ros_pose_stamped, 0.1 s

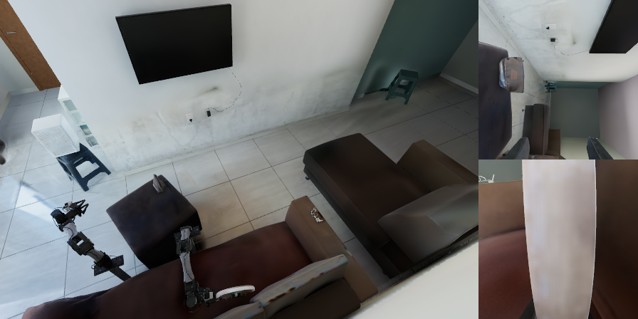R -574 -404 189, -29 -96 -4, -95 29 -10, 26. L 384 332 342, 63 -77 -5, 4 -4 100, 50. Camera -919 -391 1834, 62 -27 -74, -40 -92 0
right_pose: {position: {x: -0.5737, y: -0.4043, z: 0.1887}, orientation: {x: 0.400, y: -0.600, z: 0.441, w: 0.535}}
right_gripper: {position: 0.0255}
left_pose: {position: {x: 0.3837, y: 0.3324, z: 0.3423}, orientation: {x: 0.683, y: 0.245, z: 0.231, w: 0.648}}
left_gripper: {position: 0.0500}

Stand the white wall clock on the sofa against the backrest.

right_pose: {position: {x: -0.5667, y: -0.4112, z: 0.1672}, orientation: {x: 0.384, y: -0.611, z: 0.484, w: 0.495}}
right_gripper: {position: 0.0000}
left_pose: {position: {x: 0.3835, y: 0.3324, z: 0.3425}, orientation: {x: 0.683, y: 0.244, z: 0.231, w: 0.648}}
left_gripper: {position: 0.0501}
